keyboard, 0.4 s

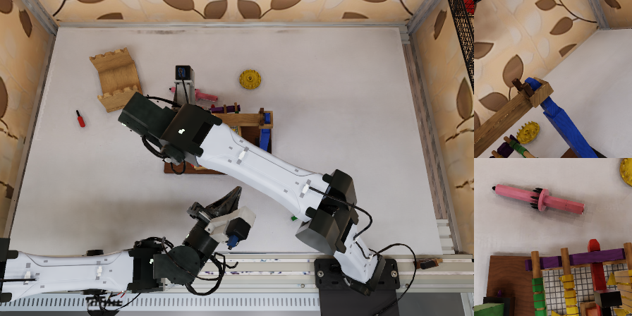R -103 639 322, -1 75 67, 100 1 0, 10. L -2 628 147, 56 6 83, 70 50 -51, 0. Camera 856, 0 94 33, 100 0 0

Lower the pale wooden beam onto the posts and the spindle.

R> a1 f1 s2 k1 q1 x10
